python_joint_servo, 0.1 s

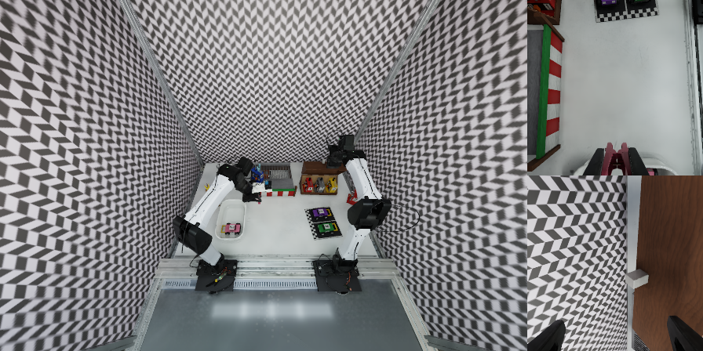R joints -3 111 117 -50 -2 89, 528 -320 282, 71 0 -70, -70 2 -71, 80. L joints -27 93 99 -80 28 60, 263 88 256, 0 -53 -85, -100 1 0, 18. Camera -112 59 896, 63 1 -77, 0 -100 -1
right.servo_j([-0.050, 1.939, 2.046, -0.868, -0.027, 1.559])
right.gripper.move(0.080)
left.servo_j([-0.468, 1.618, 1.726, -1.396, 0.482, 1.041])
left.gripper.move(0.018)

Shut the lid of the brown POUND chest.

right.servo_j([-0.041, 1.935, 1.952, -0.782, -0.004, 1.571])
left.gripper.move(0.013)
